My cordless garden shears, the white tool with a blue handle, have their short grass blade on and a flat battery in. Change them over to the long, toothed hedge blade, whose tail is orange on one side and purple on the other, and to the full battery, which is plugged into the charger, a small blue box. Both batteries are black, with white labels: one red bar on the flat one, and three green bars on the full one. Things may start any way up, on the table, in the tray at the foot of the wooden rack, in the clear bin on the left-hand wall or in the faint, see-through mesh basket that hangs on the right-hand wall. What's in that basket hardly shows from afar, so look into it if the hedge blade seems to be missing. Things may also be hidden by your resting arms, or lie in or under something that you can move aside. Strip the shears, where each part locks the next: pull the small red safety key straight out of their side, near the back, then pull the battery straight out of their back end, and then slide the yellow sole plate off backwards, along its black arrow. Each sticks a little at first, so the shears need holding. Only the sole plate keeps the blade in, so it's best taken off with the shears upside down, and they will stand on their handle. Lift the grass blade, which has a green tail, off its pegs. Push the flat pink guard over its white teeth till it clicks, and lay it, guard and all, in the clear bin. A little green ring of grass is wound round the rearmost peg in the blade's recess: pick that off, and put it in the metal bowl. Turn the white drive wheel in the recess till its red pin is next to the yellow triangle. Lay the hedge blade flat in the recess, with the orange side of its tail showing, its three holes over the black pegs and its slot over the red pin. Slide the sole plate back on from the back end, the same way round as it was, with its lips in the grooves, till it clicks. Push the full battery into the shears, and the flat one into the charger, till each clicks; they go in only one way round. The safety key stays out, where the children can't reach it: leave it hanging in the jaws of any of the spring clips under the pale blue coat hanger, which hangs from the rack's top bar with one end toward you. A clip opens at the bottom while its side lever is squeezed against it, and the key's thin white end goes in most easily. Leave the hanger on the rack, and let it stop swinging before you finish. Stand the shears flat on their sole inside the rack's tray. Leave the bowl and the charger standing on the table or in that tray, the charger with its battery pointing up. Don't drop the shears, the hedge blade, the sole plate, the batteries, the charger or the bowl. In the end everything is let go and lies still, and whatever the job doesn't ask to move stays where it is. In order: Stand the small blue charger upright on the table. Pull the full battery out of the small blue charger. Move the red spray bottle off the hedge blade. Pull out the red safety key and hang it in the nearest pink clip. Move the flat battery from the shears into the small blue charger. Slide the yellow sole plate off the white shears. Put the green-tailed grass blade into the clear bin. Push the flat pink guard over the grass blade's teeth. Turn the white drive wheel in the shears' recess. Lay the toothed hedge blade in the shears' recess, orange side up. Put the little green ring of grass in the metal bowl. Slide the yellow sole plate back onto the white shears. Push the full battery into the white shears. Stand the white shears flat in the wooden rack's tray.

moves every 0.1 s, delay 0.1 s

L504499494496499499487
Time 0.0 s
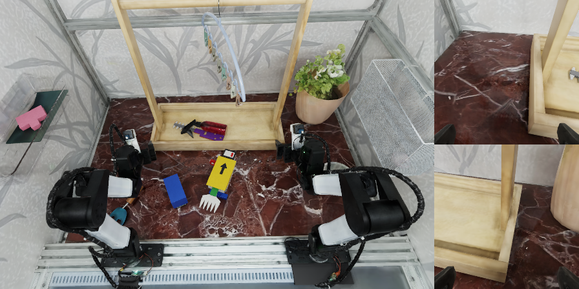C556 R564693385485536592598495518093 L414696384483537592598501518093

L509497489493499498487
L512495484490498497493
L514495482488497496500
L511499482485496496500
L509502481484495496500
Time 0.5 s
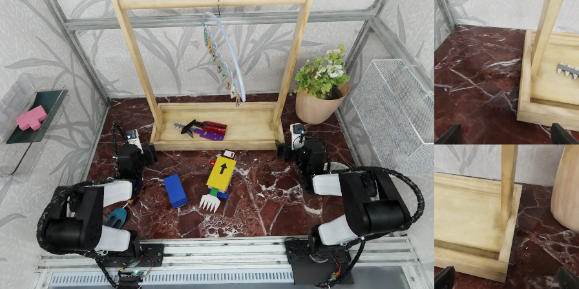C556 R564693385485536592598495518093 L419693380486543589599499517080

L508503480483495496500
L509503478483495497500
L513500472480494496500
L517497466477493495500
L519495461474492494500
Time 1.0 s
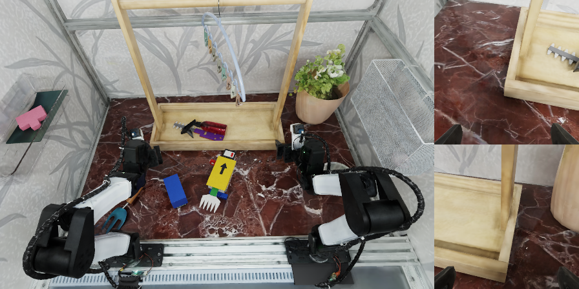C556 R564693385485536592598495518093 L426691374487559580598496519080

L518497456472491494500
L516501452469491495500
L515502448468491495500
L515501448468491496500
L517502447468491496500
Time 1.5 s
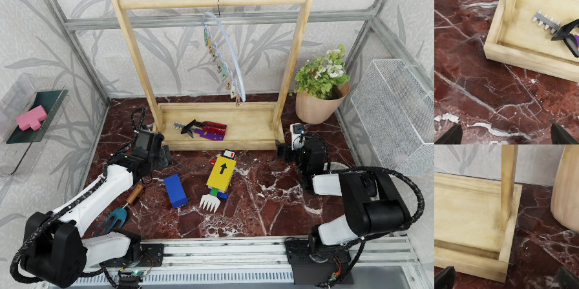C556 R564693385485536592598495518093 L438686363491580560597492525080

L518503446467492495500
L518501446468492495500
L516500448469492495500
L515500452472493496500
L511500458476494497500
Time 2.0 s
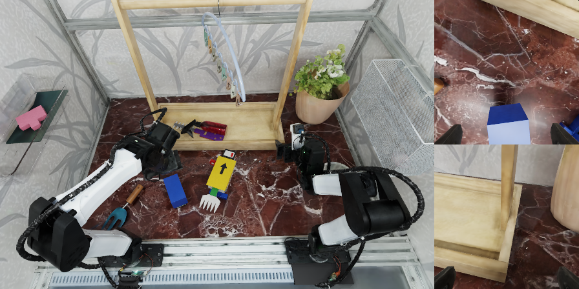C556 R564693385485536592598495518093 L449685350497595531594492533080

L507503463479495499500
L505505469482495499500
L503505474485496500500
L502503478488497500500
L502502481490498500500
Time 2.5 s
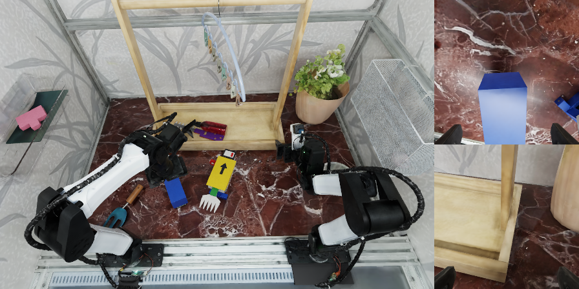C556 R564693385485536592598495518093 L454687341501599513592495538080

L502501483490498500500
L501502483490498501500
L501503483490498501500
L500501484492499502500
L497499487493499502500
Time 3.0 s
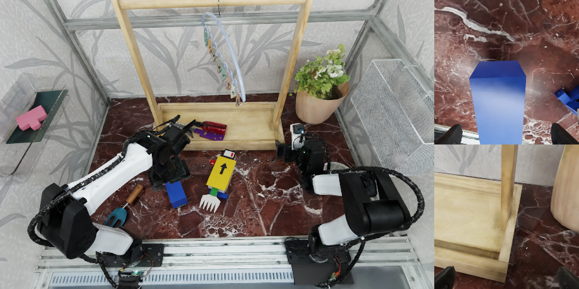C556 R564693385485536592598495518093 L456688338503600506592494539080

L495499488494499503500
L494498489494499503500
L494498490495499503500
L494498490495499503500
L495498491496499503500
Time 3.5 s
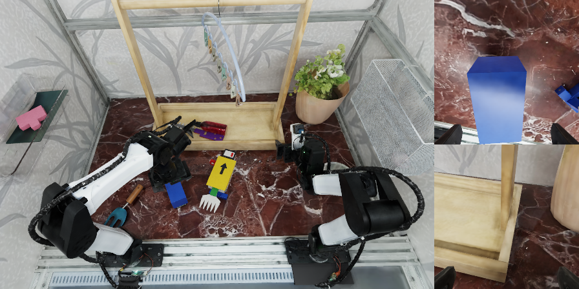C556 R564693385485536592598495518093 L457689337503600504592495540080

L496498494497499502500
L498499496
L499500498
hold
hold
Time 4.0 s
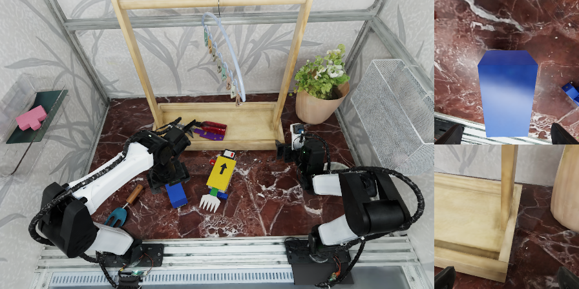C556 R564693385485536592598495518093 L456688335501600501591499541080

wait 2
L501509501
L501517501500501500500
L501523501
L501524500
L502519501500502500500
L502515503
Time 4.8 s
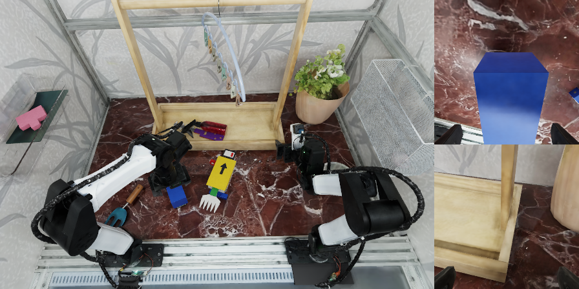C556 R564693385485536592598495518093 L455693334500600499591500541080

L501514502
L500515501
L500515500
L500515501
L500512501
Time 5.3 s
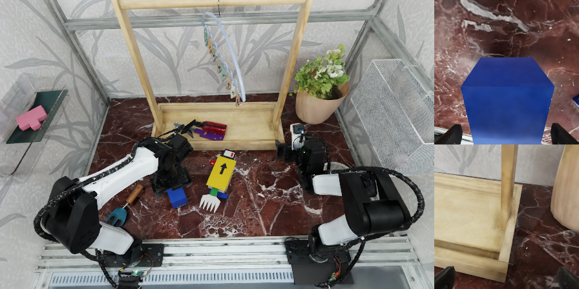C556 R564693385485536592598495518093 L456697335501600500591500540080

L500509500
L500506500
L499505499
L499505499
L499505498
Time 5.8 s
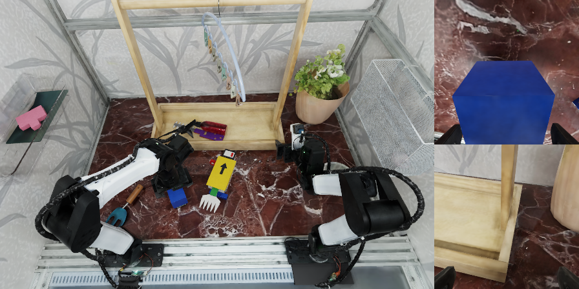C556 R564693385485536592598495518093 L456699335501600500591499540080

L499504499
L499502500
L500501500
hold
hold
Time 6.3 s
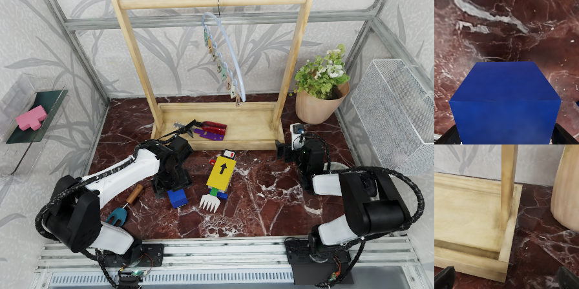C556 R564693385485536592598495518093 L456700335501600500592499540080

hold
hold
L500500500500500501460
L500500500500500501460
L500500500500499501460
L499500500500499500460
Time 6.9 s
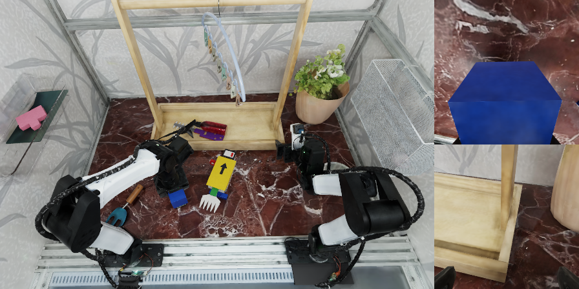C556 R564693385485536592598495518093 L456700335501600500592499539054

L499500500500499500460
L499500500500500500460
hold
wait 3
R496497497497500502490 L501485500502501501490
R492493494494500504490 L502470500504503502490
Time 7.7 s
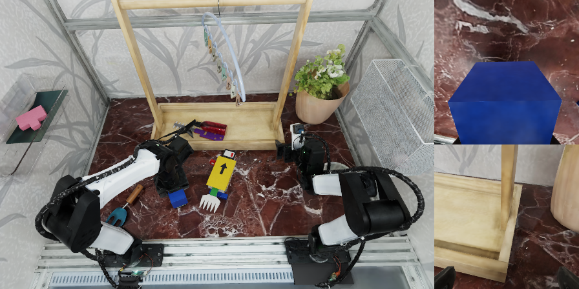C556 R564693385485537592598495518091 L456700335501600500592499539054

R492490494494500504494 L502466500505503502490
R488484494493500506500 L507460504511507502490
R486487492491500507500 L509460505517510503490
R480485485484500509500 L511460506521514504490
R475482480479500512500 L512460509524514504490
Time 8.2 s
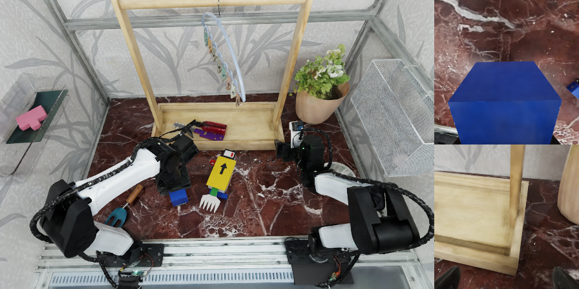C556 R561689383481543588598502520084 L459692333497600507596501529054

R472479476475501514500 L511460512525514504490
R473484472472501514500 L512460515526515504490
R474491467469501514500 L513459516527515504490
R474494464468501514500 L514458517528515504490
R472490463468501515500 L515457519529515503490
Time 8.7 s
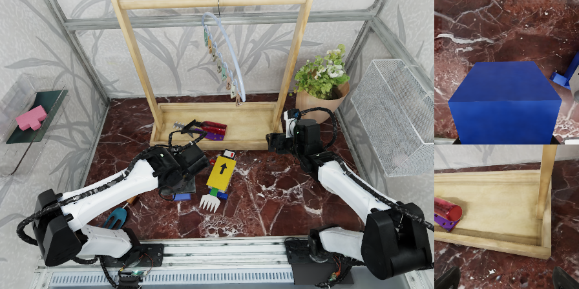C556 R550677377473559576596522518084 L464683332494595530600504507054

R471486463469501515500 L516456520530516502490
R471485464469500515500 L517456521531516501490
R471488464468500515500 L518456521532516500490
R470489463468500514500 L518459521532515500490
R469486462468499515500 L517462520531515501490
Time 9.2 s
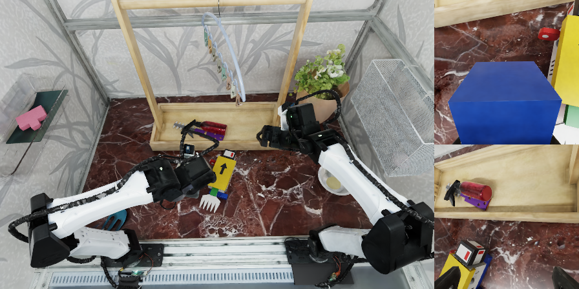C556 R538668368460574554590543508084 L470675334499584554598511484054

R469483462469499515500 L517464519531515501490
R470481463469499515500 L519463519531515501490
R469481462469499515500 L520462518532515499490
R469479462469499515500 L522460518532515498490
R469478462469499515500 L523460518533515497490
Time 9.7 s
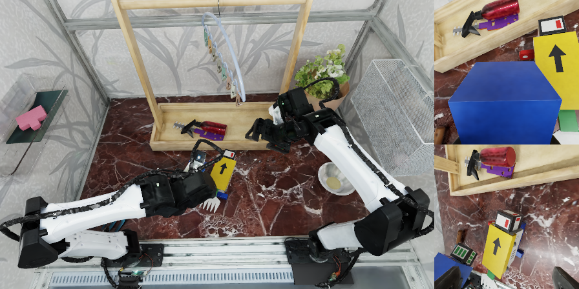C556 R527660359446579529581558492084 L475672335509568572590526465054

R469477463469499515500 L524458517533514496490
R469476463469499515500 L525458516533514495490
R470476464470499514500 L525456515532514494490
R478482471476499511500 L520455514526509491490
R481483474479499510500 L519452513524507490490
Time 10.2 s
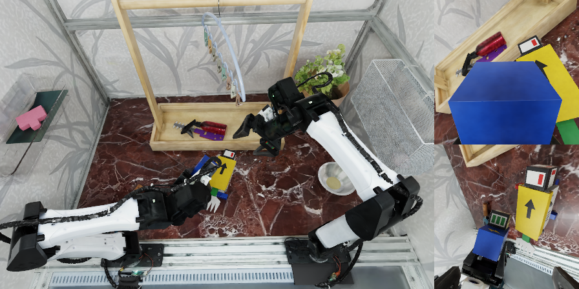C556 R515651349432573505570566474084 L480672337524550583575544452054

R483484476480499509500 L518451513522506488490
R482483478482499509500 L515454512521506488490
R484484480484498508500 L513457510519505488490
R489489484488499506500 L516455509520507487490
R493492489491499504500 L517455509521509487490
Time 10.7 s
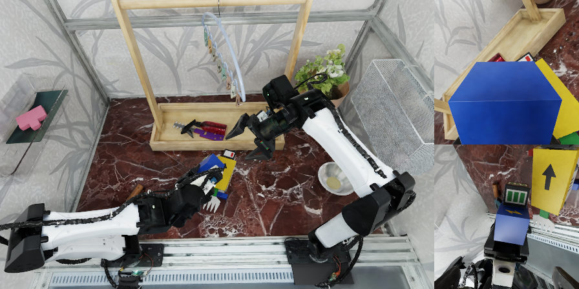C556 R510646344426566492564567462084 L485671339533537587566556450054

R496495491494499502500 L518454508521510487490
R497496492495498501500 L518452507520510486490
R497496493496498501500 L519449506520511485490
R497496493497498501500 L519450506520511485490
R498498494497499501500 L517453505518510486490
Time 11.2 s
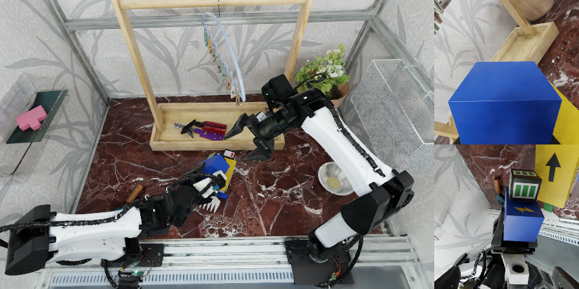C556 R509645343425565490563566459084 L488670340544526586557566451054

R499499496 L514454504515507485490
R500499498 L510453503512504483490
L507454503510502483490
L505456504509501483490
L504458504508500483490
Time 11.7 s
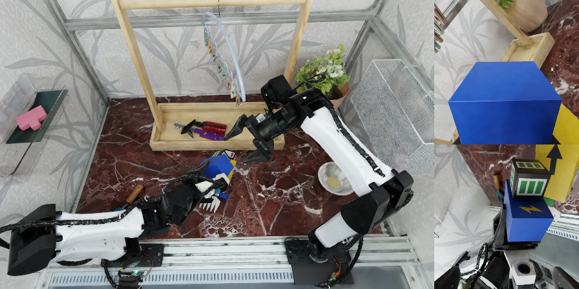C556 R508644341424564487562566457084 L491669340550521584552570451054

L504461503507500484490
L504465502506500485490
L503469501505500487490
L502473501504500489490
L502479501503500492490
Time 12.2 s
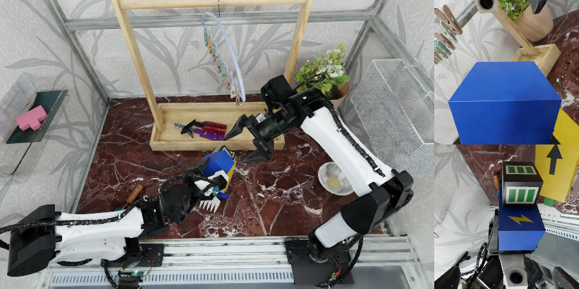C556 R508644341424564487562566457084 L492663341552513585558568454054

L502485501502500494490
L502491501501500497490
L501498501
hold
L500503500
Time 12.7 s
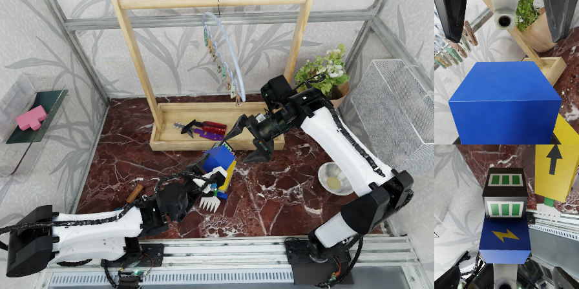C556 R508644341424564487562566457084 L492658341552507585563565456054

L500503500
L500503500
L500503500
L500503500
L500503500
L500503500
L500503500
L500502500
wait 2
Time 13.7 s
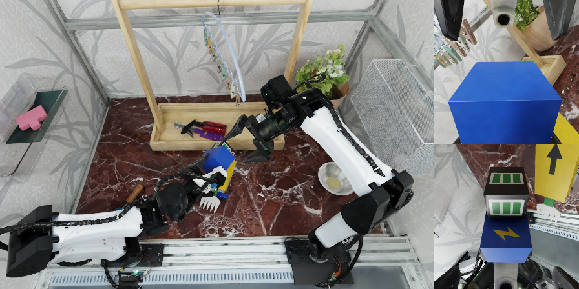C556 R508644341424564487562566457084 L492659341552508585562565456054

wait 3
R495504502499499500500
R491508503497498500500
R485513502497498500500
R482517500497498500500
R482517499497498500500
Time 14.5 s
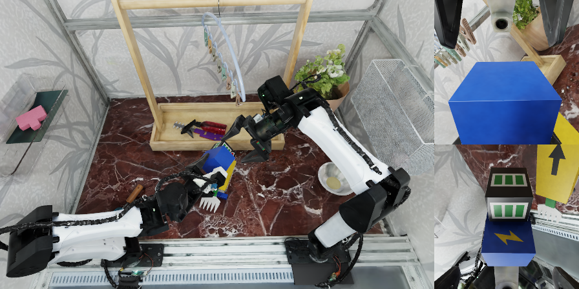C556 R506646341424564486563565458084 L492659341552508585562565456054

R486517499
R489514501
R490514502
R491515501
R491516501
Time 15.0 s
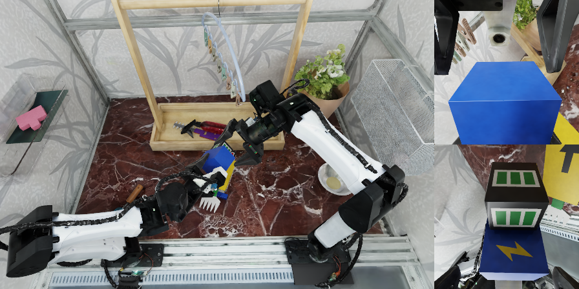C556 R501648340424563484563566459084 L492659341552508585562565456054

R491517501498501498500
R493515501
R495512502
R497510502
R498508502
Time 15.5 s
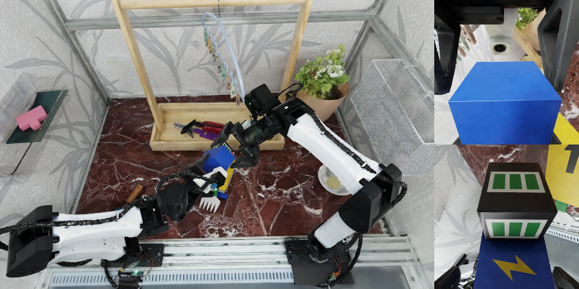C556 R499651340424562484562566458084 L492659341552508585562565456054

R499509501
R499509500
R499509500
R500508500
R500506501
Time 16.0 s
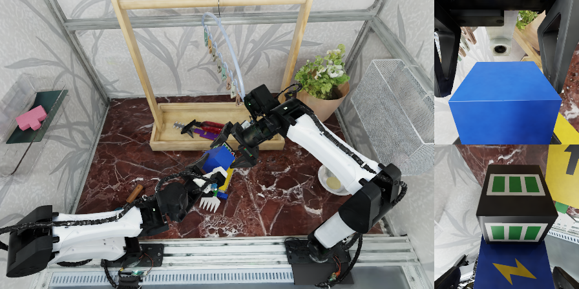C556 R498651340424563484563565458084 L492659341552508585562565456054

R500505501
R500503501
hold
hold
hold
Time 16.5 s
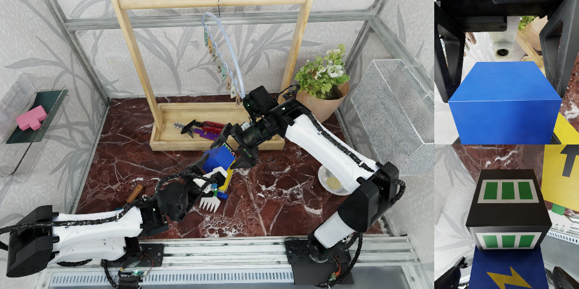C556 R498653340425564484563564457084 L492659341552508585562565456054

R500499500500500500460
R500499500500500500460
R500499500500500500460
R500499500500499500460
R500499500500499500460
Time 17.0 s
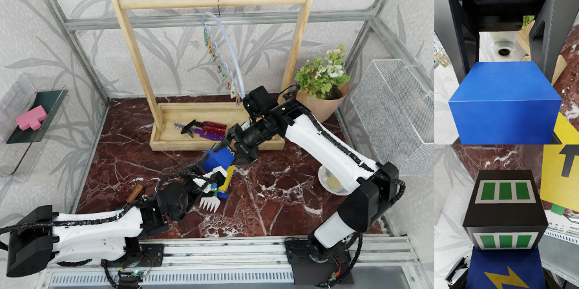C556 R499653340425564484564564457054 L492659342552508585562565456054

R500499500500499500460
hold
hold
hold
hold
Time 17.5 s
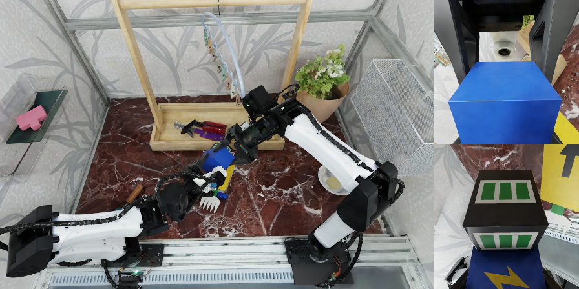C556 R498653341425564483564564457054 L492659342551508585562565456054

hold
hold
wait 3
L501501499500500500527
L501500499500500500527
L500501500500500500523
